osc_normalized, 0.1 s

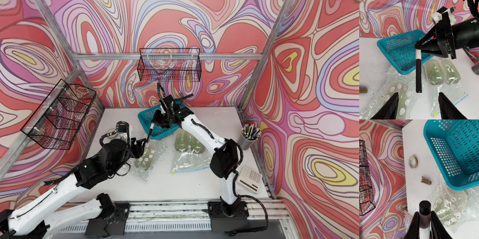R 380 80 265, 31 69 -66, -1 -69 -72, 13. L 239 129 307, 85 -31 -43, -22 -94 25, 51. Camera -124 -55 897, 64 -1 -77, -2 -100 0

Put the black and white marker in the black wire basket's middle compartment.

[0.002, -0.001, 0.006, 0.004, -0.003, 0.001, 1.00, 0.000, 0.000, 0.000, 0.000, 0.000, 0.000, -0.12]
